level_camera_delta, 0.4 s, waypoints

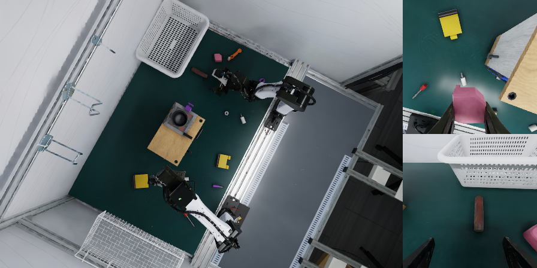R 61 1311 338, -83 46 30, 37 7 92, 92. L -122 1149 -148, -27 96 6, 16 -2 99, 39. Camera 1378, 0 100 4, 100 0 0

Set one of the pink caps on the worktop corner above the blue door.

R500500500 L518501558497543499461
